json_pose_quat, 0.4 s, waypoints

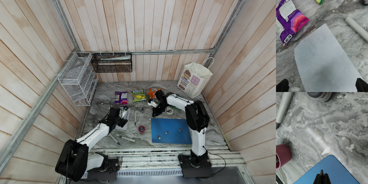R 333 -68 59, -13 44 -89, 54 -72 -43, 6. L 319 199 98, 65 -16 -75, -58 -74 -34, 94. Camera -117 61 905, 64 -1 -76, -3 -100 -2
{"right": {"position": [0.333, -0.068, 0.059], "rotation": [0.234, -0.927, -0.292, -0.004], "gripper": 0.006}, "left": {"position": [0.319, 0.199, 0.098], "rotation": [0.053, -0.863, 0.359, -0.352], "gripper": 0.094}}

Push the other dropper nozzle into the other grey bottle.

{"right": {"position": [0.363, -0.050, 0.088], "rotation": [0.318, -0.833, -0.432, -0.136], "gripper": 0.000}, "left": {"position": [0.275, 0.178, 0.090], "rotation": [0.060, -0.822, 0.518, -0.227]}}
